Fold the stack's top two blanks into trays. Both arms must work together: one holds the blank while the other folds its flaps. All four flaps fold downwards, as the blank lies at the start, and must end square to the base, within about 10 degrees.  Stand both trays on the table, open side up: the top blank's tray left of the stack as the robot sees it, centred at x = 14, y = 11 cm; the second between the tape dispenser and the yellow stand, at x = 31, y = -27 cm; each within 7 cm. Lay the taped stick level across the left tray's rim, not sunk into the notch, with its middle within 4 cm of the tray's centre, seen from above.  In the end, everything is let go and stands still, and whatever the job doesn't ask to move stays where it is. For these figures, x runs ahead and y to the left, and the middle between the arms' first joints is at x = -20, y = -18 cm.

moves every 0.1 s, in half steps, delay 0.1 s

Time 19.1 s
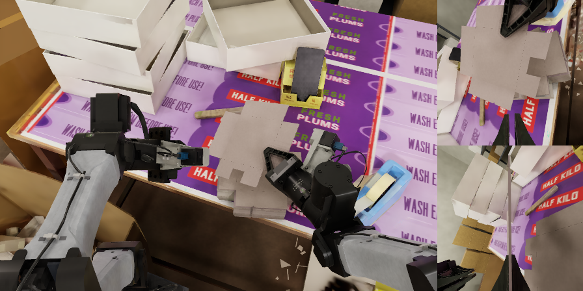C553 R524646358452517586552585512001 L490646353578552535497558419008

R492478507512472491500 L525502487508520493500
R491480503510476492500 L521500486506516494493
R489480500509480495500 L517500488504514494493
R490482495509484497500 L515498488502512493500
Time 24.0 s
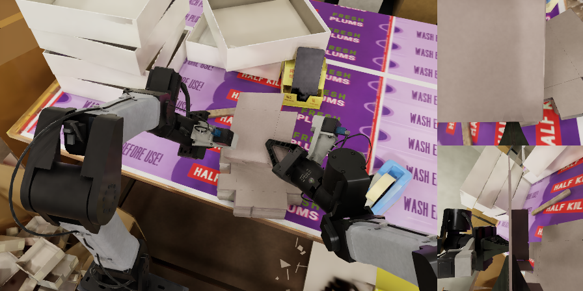C553 R525643360442515580553581523001 L503661368577563510474545414000

R495496498 L487494498
R495496498 L470472498
R497496499 L455450499
R503496503 L473410525504506499500
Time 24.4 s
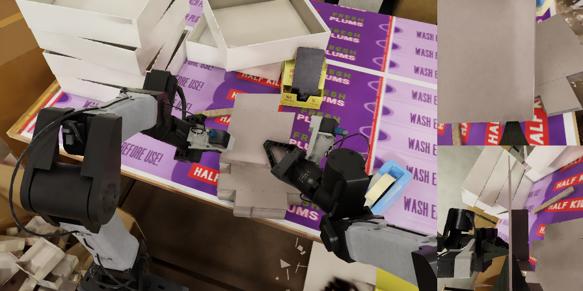C553 R523643359441515579553582524001 L501661365576564505474538411000

R506496504 L496380548506510500500
R506496504 L534376571503512501500
R506496504 L558396577495512504500
R506498504 L570426570491510505500
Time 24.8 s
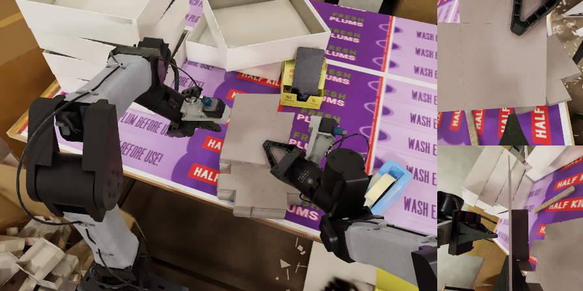C553 R523643359440515579553582524001 L501644370576565498469534411000

R505498502 L566448565490506508500
R503498503 L557462558488502509500
L555492552490500508500
L554518544494498506500
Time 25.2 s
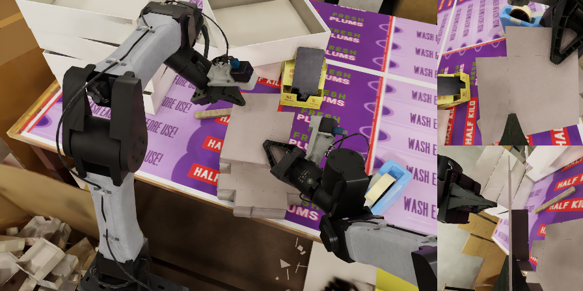C553 R523643359440515579552582524001 L513636379574566488462528412000

L540538524494498506500
L527544511498496505500
L512536498498494505500
L500538481494494506500
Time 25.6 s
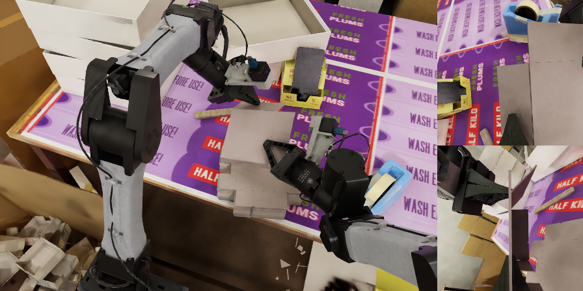C553 R523643360441515579553582524001 L520642383574566486460526412000

L495520481498494505500
L492502484499496504500
R501492502 L493494488498496505500
R503494503 L497492491
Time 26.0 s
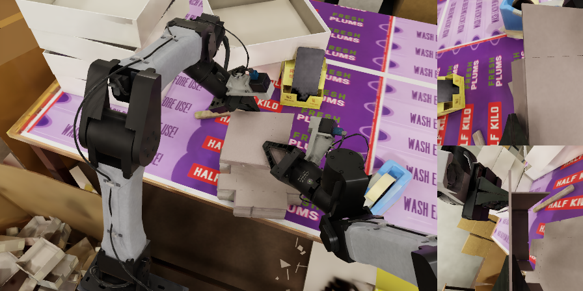C553 R523643359440516579553582523001 L521647381573567487461526411000

R503494501 L496482501
R501494502 L498472511
R501494502 L485446512
L472430510
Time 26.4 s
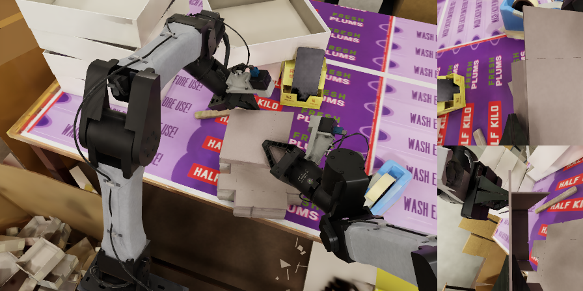C553 R523642359440514579552582525001 L520644381572568486461523411000

R503504501 L456416507
L445406507509498497500
L455424510511500496500
L470440511513500495500
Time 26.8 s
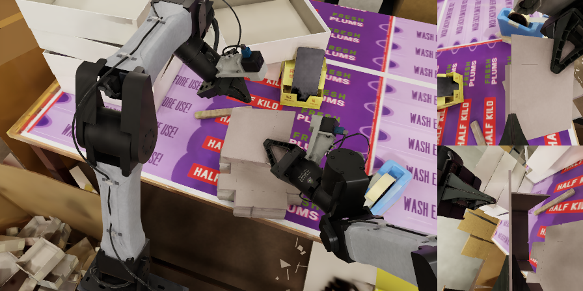C553 R523642360441514580553581524001 L514633379571568483461518409000

R497502497 L484462510513500495500
L491476510509500497500
L491478510508498497500
L491478510508498497500
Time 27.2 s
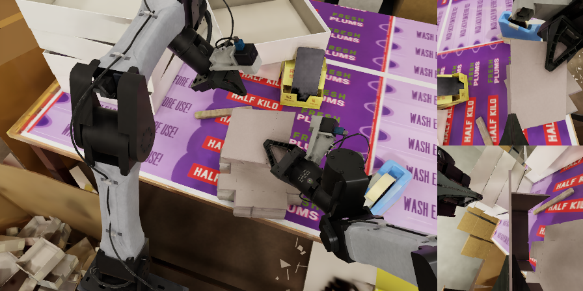C553 R523643360441515580553582524001 L512629379571568484460520410000

L491478510508498497500
L491478510506498498500
L495482508506498498500
L498490505
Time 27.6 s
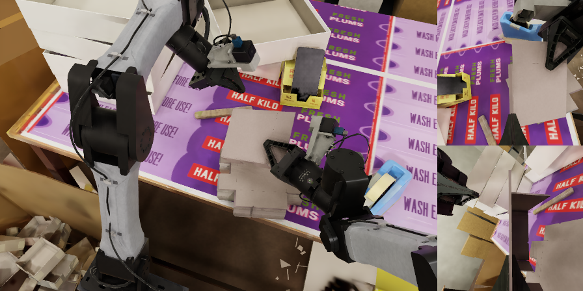C553 R523643360441515580553582524001 L511627380572568486461522411000

L499496503
hold
hold
hold
hold
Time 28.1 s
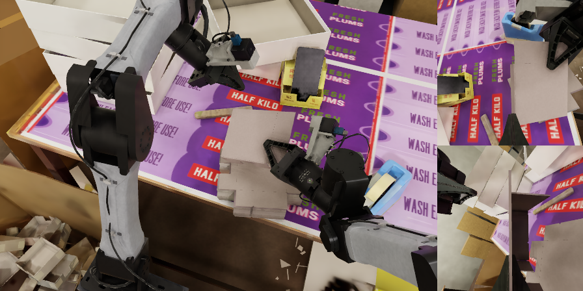C553 R523643360441515580553582524001 L511627380572568486461523411000

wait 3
R484486486505498483500 L487496505498492505500
R468472471512498468500 L473492508495484510500
R454448466525496457500 L462490512493476515500
R454438474534498452500 L455490512490472519500
R455450482532502448500 L454488508490470520500
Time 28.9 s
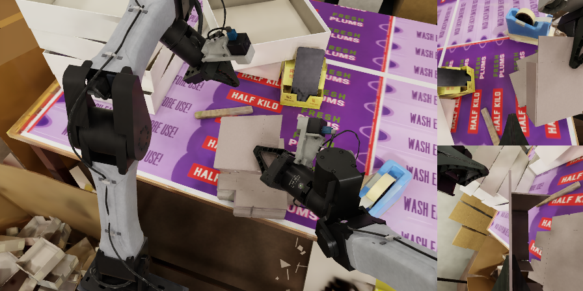C553 R516639353439522576562573528001 L508626382571569490467521408000

R455458487532504446500 L454486508491470522500
R452462496529504445500 L451486507489470523500
R452464503529504445500 L452488509489468523500
R449470512532502446500 L451492511491468522500
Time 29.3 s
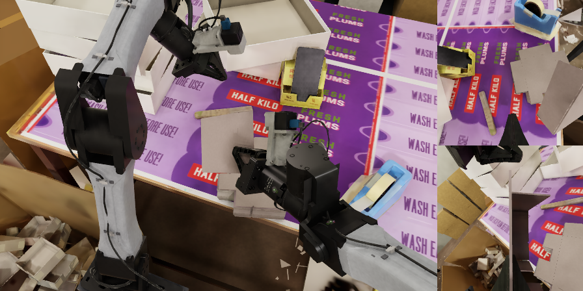C553 R505633348441529576576551540001 L501623384566575497479515403000

R445480518529502445500 L450496510489468523500
R443506529524502442500 L448494508491466522500
R441518536521500441500 L448494510493466522500
R445526543521498441500 L448496508493464522500
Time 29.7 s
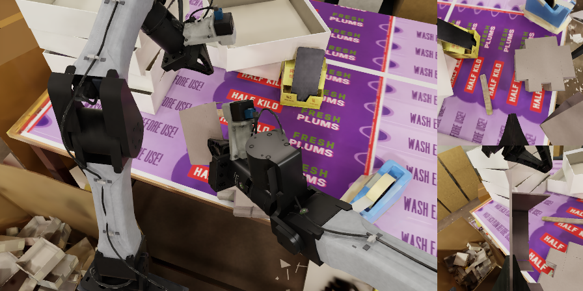C553 R494628349445532577584524549001 L494621387560580503492510401000

R447530547522496443500 L448494508495464521500
R450536550522494443500 L447492506495464521500
R451546552519492442500 L447492506497464520500
R455552552519490440500 L446494505495466521500
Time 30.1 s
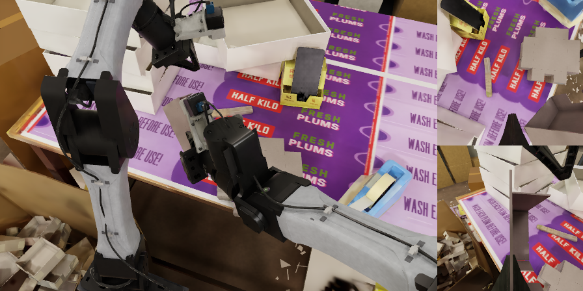C553 R484630355451538578584496555001 L487621389552585510508507401000

R458558554517488441500 L444496503495466521500
R462562554517488443500 L444502503495466521500
R466566553517486443500 L446508503493466522500
R472574551515484441500 L450514497489466523500
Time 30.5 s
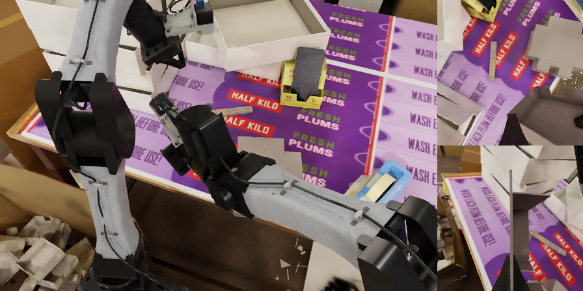C553 R476637364456544578575470559001 L480621390543589515522506403000

R475578549515482441500 L451522494487468522500
R482582549513482442500 L459532487483468523500
R490586548513482442500 L468540482478470523500
R497592546513480442500 L481548477475470524500
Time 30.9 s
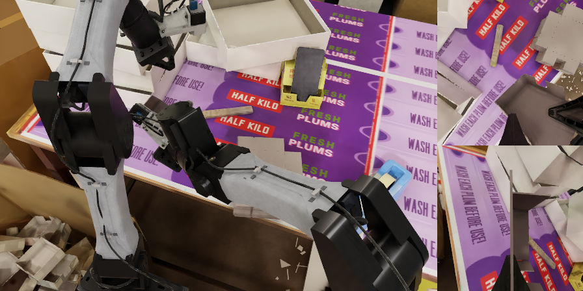C553 R471646370460550576557448564001 L474623390534593516535503406000

R507594544511480443500 L489552474475468526500
R519598540511482443500 L499554473479468525500
R523596534510482445500 L506552475484468525500
R520586527508486457500 L506544475488468526500
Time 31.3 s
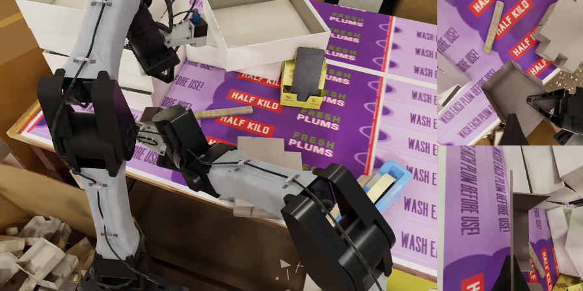C553 R470658375464556575534433566001 L474630388523597510548497412000

R516574522506490468500 L507542472488466526500
R514554521503496480514 L509542471488466526500
R513544519502500487509 L509542473490464525500
R514534521501504491516 L506546476492466524500
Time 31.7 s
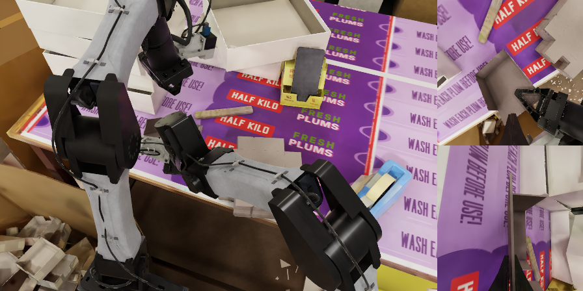C553 R471665377467559574519427566008 L477636385514599506559497419000

R514530521499506492510 L503548478492468524500
R512524509499506492509 L492562484493476522500
R509520495497506492500 L484576491495482517500
R504518477497506492500 L476588494497490514500
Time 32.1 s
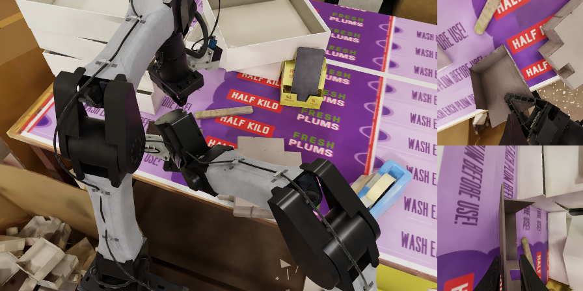C553 R471664378467558575519427565023 L479644384506600505569499427000

R501510468498506494500 L473590491496494512500
R495524451498504494500 L473590489498496511500
R495538438499506496500 L469588490497496510500
R499556445499506498500 L466590489497498510500
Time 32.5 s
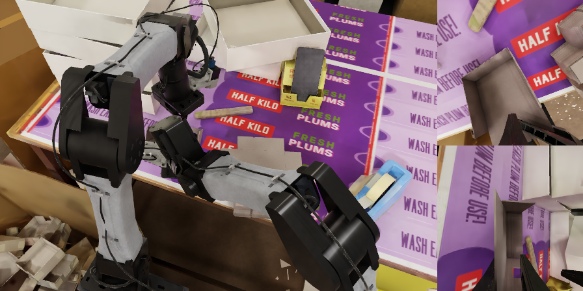C553 R470666373469559574516426566023 L478658385505600505571500429000

R505570456497508499500 L469592490495498510500
R513570470497510499500 L471596485493500511500
R513570478497510497500 L473596484491500510500
R515570482496508495500 L474586480487500511500
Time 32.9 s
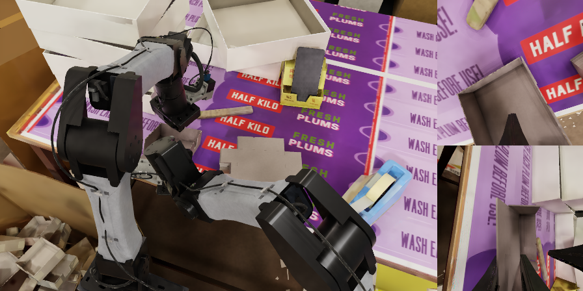C553 R468671368467557575518425564023 L476669387505599509572502430000

R517572483493508492500 L477578478487500511500
R520574484490506491500 L481568482491502510500
R519572487490506491500 L480566480491502510500
R519568487493506492500 L479562478489500510500
